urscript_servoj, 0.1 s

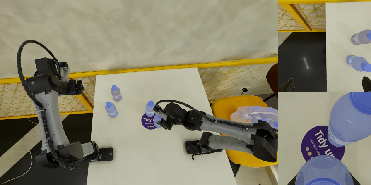R joints 56 62 32 -23 0 0, 160 -75 99, 34 51 -79, 83 -56 0, 58. L joints 14 77 98 -84 6 11, 272 360 315, 46 1 -89, 2 -100 0, 93. Camera -119 46 919, 49 -1 -87, -7 -100 -3
servoj([0.9757, 1.0799, 0.5607, -0.3969, -0.0011, -0.0030]) # right
rq_move(96) # right
servoj([0.2395, 1.3436, 1.7125, -1.4744, 0.1000, 0.1980]) # left
rq_move(0) # left

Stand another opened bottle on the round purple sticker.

servoj([0.9727, 1.0788, 0.5570, -0.3700, -0.0053, -0.0035]) # right
rq_move(112) # right
